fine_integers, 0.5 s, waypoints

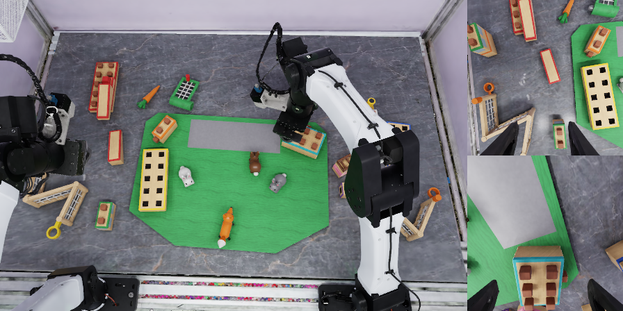R 407 -150 74, 3 2 -100, 92 -40 2, 90. L 274 325 188, 45 -2 -89, -11 -99 -4, 52. Camera -1 -28 863, 38 3 -93, 3 -100 -2
40714,-14963,7368,26233,17254,589,9007,27395,32469,18758,-30402,1760,-7309,5193

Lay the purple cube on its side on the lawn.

40250,-15476,6810,26067,17312,117,9134,26614,41712,19522,-30767,-216,-6538,5298
